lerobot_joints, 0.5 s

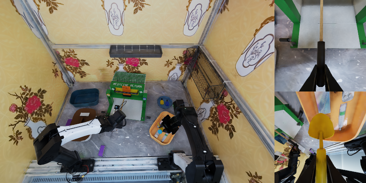R joints -2 64 58 -81 -27 48, 169 -231 169, 6 46 -89, -74 -58 -34, 23. L joints -53 88 54 -28 -24 -38, 264 63 94, 57 -9 -82, -16 -99 0, 18. Camera -130 -64 895, 64 -2 -77, -2 -100 1
{"right_j1.pos": -1.5, "right_j2.pos": 64.2, "right_j3.pos": 58.1, "right_j4.pos": -81.1, "right_j5.pos": -27.4, "right_j6.pos": 48.0, "right_grip.pos": 25, "left_j1.pos": -53.2, "left_j2.pos": 88.1, "left_j3.pos": 53.6, "left_j4.pos": -28.2, "left_j5.pos": -23.5, "left_j6.pos": -38.0, "left_grip.pos": 19}

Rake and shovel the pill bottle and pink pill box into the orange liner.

{"right_j1.pos": 35.8, "right_j2.pos": 51.2, "right_j3.pos": 53.1, "right_j4.pos": -74.5, "right_j5.pos": 6.2, "right_j6.pos": 70.8, "right_grip.pos": 0, "left_j1.pos": -53.2, "left_j2.pos": 88.1, "left_j3.pos": 53.6, "left_j4.pos": -28.2, "left_j5.pos": -23.5, "left_j6.pos": -38.0, "left_grip.pos": 0}
